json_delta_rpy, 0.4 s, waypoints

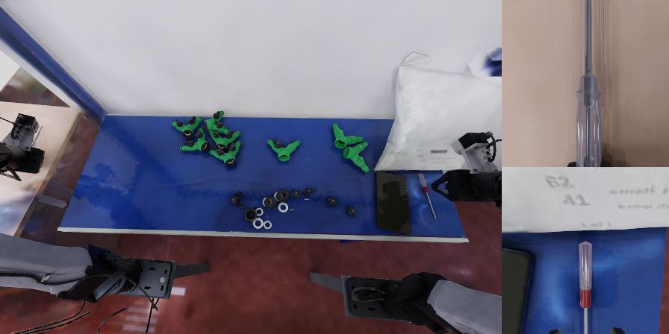R 259 -455 60, 33 1 -94, 3 -100 0, 32. L 275 679 63, 32 61 -73, 11 -79 -61, 14. Camera 58 -4 548, 42 6 -90, 7 -100 -4

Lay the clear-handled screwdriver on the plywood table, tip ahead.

{"right": {"position": {"x": 8.6, "y": 0.4, "z": -12.0}, "rotation": {"roll": 0.4, "pitch": 0.4, "yaw": 0.1}}, "left": {"position": {"x": -0.1, "y": 2.7, "z": 1.4}, "rotation": {"roll": 0.1, "pitch": 0.0, "yaw": 0.1}, "grip": 0.30}}
